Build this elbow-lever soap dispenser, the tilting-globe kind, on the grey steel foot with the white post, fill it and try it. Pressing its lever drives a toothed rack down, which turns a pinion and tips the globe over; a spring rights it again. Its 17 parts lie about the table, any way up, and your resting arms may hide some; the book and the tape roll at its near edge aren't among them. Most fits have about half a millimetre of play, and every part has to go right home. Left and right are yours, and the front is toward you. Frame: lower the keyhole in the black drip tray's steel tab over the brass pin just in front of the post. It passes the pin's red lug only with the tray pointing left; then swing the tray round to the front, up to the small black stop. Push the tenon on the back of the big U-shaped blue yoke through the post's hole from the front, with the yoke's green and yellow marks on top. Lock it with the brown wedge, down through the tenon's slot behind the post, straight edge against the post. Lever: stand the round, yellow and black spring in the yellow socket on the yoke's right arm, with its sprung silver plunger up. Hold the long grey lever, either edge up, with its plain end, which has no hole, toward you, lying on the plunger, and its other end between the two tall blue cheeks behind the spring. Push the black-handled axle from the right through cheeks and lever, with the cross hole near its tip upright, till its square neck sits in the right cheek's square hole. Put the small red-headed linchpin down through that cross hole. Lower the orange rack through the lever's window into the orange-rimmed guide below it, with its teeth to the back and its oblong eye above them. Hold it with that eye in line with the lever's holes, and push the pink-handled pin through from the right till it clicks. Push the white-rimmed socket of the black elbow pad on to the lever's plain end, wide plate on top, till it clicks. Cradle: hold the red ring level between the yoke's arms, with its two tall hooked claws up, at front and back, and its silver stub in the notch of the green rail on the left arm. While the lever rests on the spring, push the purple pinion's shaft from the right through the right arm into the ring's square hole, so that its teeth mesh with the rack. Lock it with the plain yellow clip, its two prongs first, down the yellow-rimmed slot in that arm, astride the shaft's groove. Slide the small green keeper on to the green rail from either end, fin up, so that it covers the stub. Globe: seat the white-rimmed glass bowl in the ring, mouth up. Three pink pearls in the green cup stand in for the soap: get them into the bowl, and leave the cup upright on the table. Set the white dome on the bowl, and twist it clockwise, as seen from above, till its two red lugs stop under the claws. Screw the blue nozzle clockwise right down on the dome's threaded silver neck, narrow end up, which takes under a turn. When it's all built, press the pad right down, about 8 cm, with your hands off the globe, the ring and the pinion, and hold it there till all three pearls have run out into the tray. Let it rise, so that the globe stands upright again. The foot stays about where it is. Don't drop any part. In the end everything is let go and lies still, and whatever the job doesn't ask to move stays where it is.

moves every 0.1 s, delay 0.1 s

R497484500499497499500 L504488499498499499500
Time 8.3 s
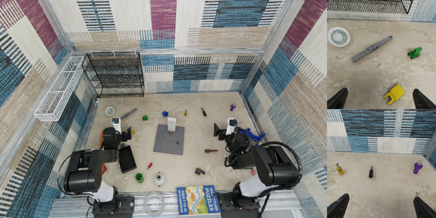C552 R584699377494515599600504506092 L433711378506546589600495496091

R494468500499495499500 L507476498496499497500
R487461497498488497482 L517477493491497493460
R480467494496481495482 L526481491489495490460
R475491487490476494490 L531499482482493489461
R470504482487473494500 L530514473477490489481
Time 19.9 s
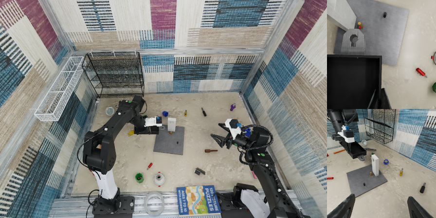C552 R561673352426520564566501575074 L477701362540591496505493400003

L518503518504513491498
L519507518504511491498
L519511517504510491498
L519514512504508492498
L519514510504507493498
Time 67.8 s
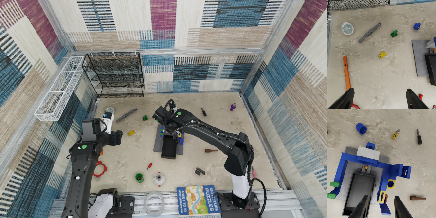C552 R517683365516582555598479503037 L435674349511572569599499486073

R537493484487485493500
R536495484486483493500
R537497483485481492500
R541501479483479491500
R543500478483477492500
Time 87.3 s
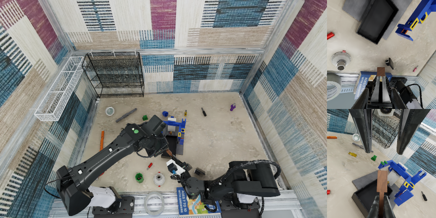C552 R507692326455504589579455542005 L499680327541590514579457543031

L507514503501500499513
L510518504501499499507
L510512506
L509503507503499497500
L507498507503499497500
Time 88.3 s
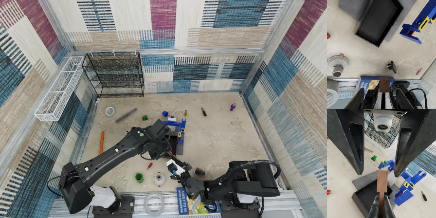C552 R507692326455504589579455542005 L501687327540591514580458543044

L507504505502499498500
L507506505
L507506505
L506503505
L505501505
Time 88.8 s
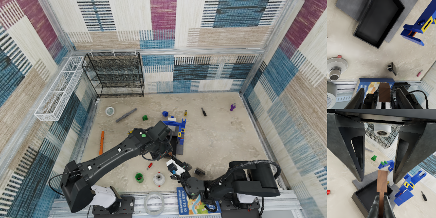C552 R507692326455504589579455542005 L502690328540591514580458544044

L504499504
L504499504
L503499503
L503499503
L502499503
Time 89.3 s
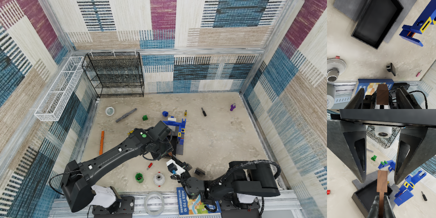C552 R507692326455504589579455542005 L503690328541590515579457543044

L502500502
hold
hold
hold
hold
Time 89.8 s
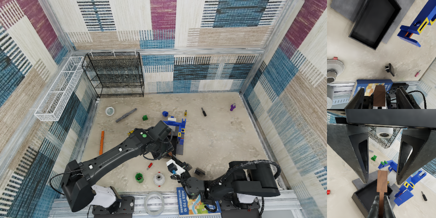C552 R507692326455504589579455542005 L504690329541590516579456543044

L499500500500500500460
L499500500500500500460
L499500500500500500478
L500500500500500500488
L500500500500500500488
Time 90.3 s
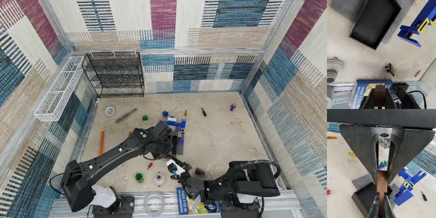C552 R507692326455504589579455542005 L504690329541590516579456543013

L500500500500500500488
hold
hold
hold
hold
R500500500500500500525
R500500500500500500525
R500500500500500500518
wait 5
R504500493
R507499487
R509499484
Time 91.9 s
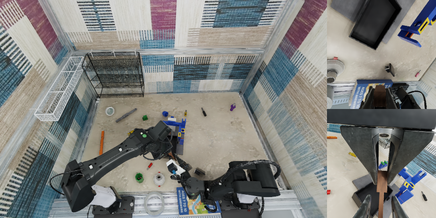C552 R507692325455504589579455542029 L504690329541590516579456543013

R511499489
R513499493
R514500494
R513500492
R513499492
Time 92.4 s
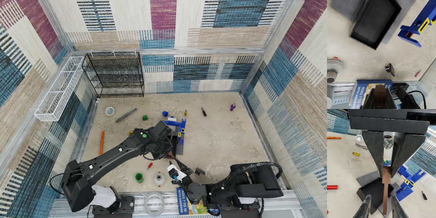C552 R508692320453504588578455543029 L504690329541590516579456543013

R513499492
R513501493
R512502495
R511502498
R510502499
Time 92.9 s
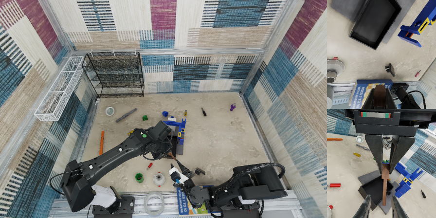C552 R509691317453503588579456543029 L504690329541590516579456543013

R509502500
R508503500
R508504500
R508504500
R506503500
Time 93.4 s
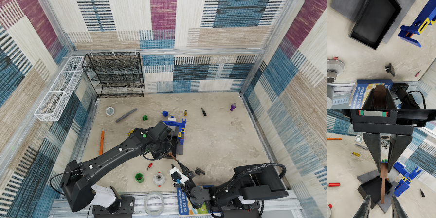C552 R510691317454503589579456542029 L504690329541590516579456543013

R504501500
hold
hold
hold
hold
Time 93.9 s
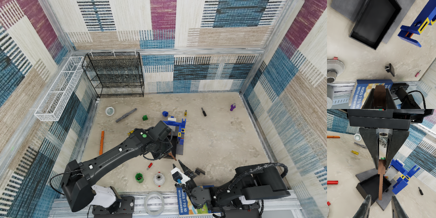C552 R511691317455504589579455542029 L504690329541590516579456543013

hold
R512491501
R524483502
R525482502
R525485509499498498540
R526495515499497493540
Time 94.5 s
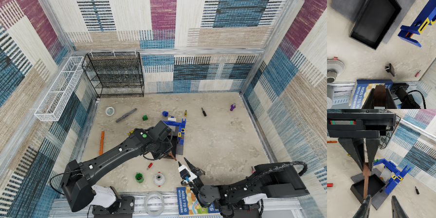C552 R519683318455502589582460542048 L504690329541590516579456543013

R526499518498496491526
R519501525496493491506 L491488498503502501490
R510507530493490488500 L482478496505503502490
R506512534491487487500 L475468493508505503490
R506509528487483490500 L480458504512507504490
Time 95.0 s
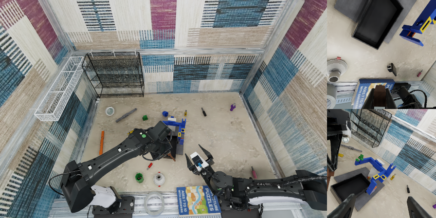C552 R533680332458507590581459541073 L501688327540590516581457540013

R506503523484480495500 L486456517515508506490
R505498516484479498500 L491463525515508508490
R506497506484478501500 L496474531514508511490
R507495497484478504500 L499482534512508513490
R509493492484478507500 L502483538513508513490
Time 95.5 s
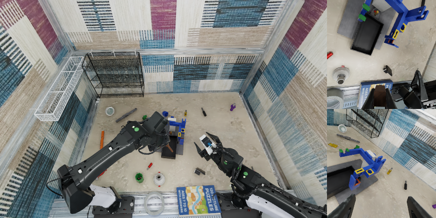C552 R544679343452521585577464552073 L500674335538588528586455526013

R509485487486480510500 L503483541513508512490
R507479482488480513500 L503484543514508512490
R505478478490480514500 L504485544514508512490
R499483480492482511500 L501490532510506510490
R499481483494483512500 L500492533510506511490
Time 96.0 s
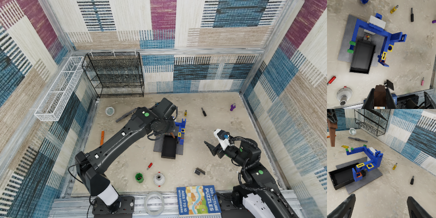C552 R555675343442527577575483563073 L505669351531587538592463511013

R500477486496484514500 L501492536510506511490
R508473491497486515500 L504491545512506512490
R502476492498487512500 L501494535510504510490
R495485500500487509500 L499498534510505512490
R492494509501488506500 L499499537510505513490
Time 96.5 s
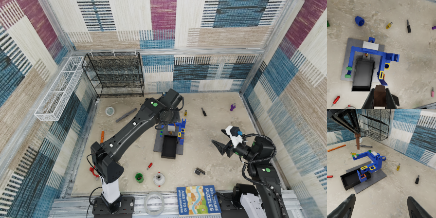C552 R560670342432523569571499570073 L508668365523586545597474499013

R497499520502491504500 L502497546512506513490
R500501522503494502500 L500504549512506515490
R500499519505495501500 L497509545511506516490
R500496515507496501500 L496508541511505515490
R499495511507496501500 L497503533510504511490
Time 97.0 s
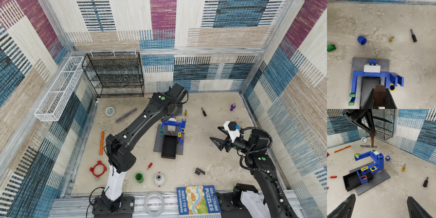C552 R560674349428524565568504573073 L511672381514584553599490489013

R499495506506496501500 L496503526509503508490
R498495502504496501500 L496503521508502505490
R498495500503497501500 L497505518507501504490
R499496499503497501500 L496509515505500504490
R499497499502497501500 L496508512504499503490
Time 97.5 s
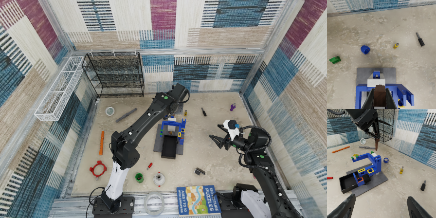C552 R560674351428522566567502574073 L511676387511582557599498484013

R498497499502497501500 L496508510503499502490
R498497499502497501500 L495509508503499501490
R499498500 L495509507503499501490
L494506506503498500490
L495495507505498499490
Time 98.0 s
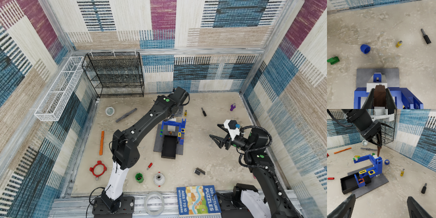C552 R559673351426520564566501576073 L511682387509583556599500484013

L495489507505498498490
L494489505505498499490
L493489504504498499490
L493489503504498499490
L493489503503499499490
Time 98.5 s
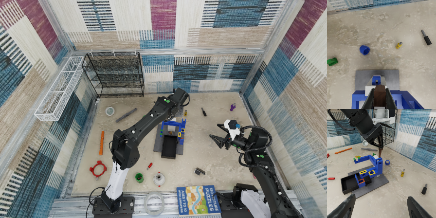C552 R559673351425519564565501576073 L512683388509582557599500484013

L493489503503499500490
L494489503
L497490501
L500492499
L501496499
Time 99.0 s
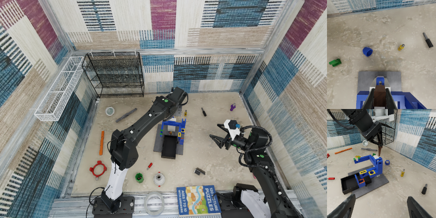C552 R559673351425519564565501576073 L509681389509580559599500486013

L502499499
L502502500
L502502500
L502502500
L502502500
L502502500
L501502500
L501502500
L501502500
L501502500
L501502500
L500502501
L500502501
hold
L501502500
L501505500
L501509500500499500490
L501512500
L500513499
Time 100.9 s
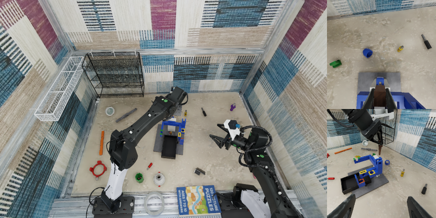C552 R559673351425519564565501576073 L509681389509580560599500485013

L499508500
L500506500
L500505500501498499490
L500503499
L499500499
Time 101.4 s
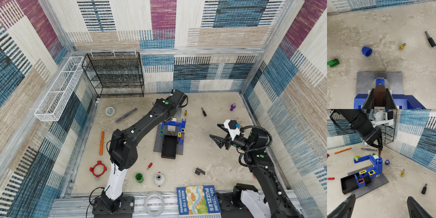C552 R559673351426519564565501576073 L510686389508580559599501486013

L499498499
L500498498
L500497498
L499497498
L499497498
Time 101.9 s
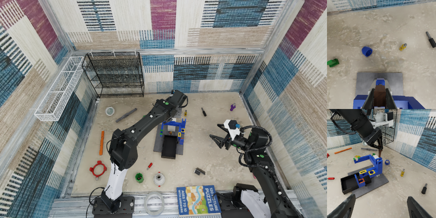C552 R559673351426520564565501576073 L509686390508580559599500486013

L499496498
L500495498
L500494499
L500495499
L500497500
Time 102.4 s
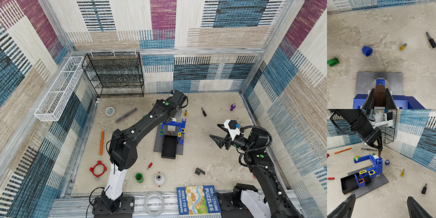C552 R559673351426520564565501576073 L509686389508580560599500487013

hold
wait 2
L500504500
L500507500501500500490
L500509499
L500510499
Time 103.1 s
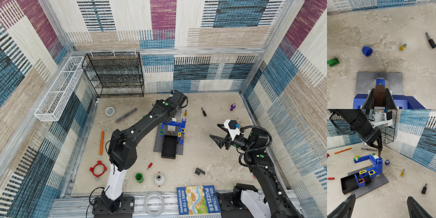C552 R559673351426520564565501576073 L509687389508580560599500487013

L501507501
L501506501
L501507500
L501507500
L501507500
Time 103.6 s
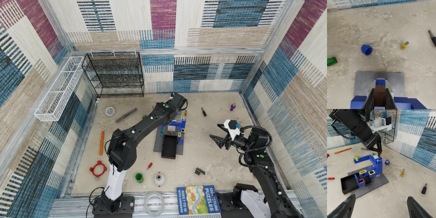C552 R559673351426520564565501576073 L509690389507580560599500487013

L501507500
L501507500
L501507500
L501507500
L501508500
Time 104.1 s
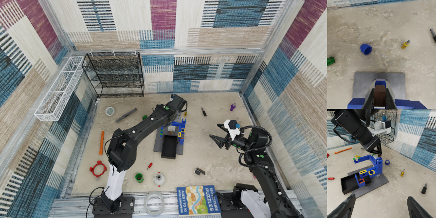C552 R559673351426520564565501576073 L509693389508579561599500487013

L501511500
L501513500
L501513500
L501514500
L501514500
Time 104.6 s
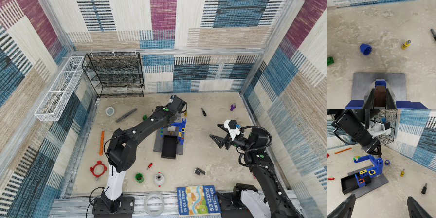C552 R559673351426520564565501576073 L509694389508578562599500488013

L501514500
L501514500
L501514500
L500500500500500500490
hold
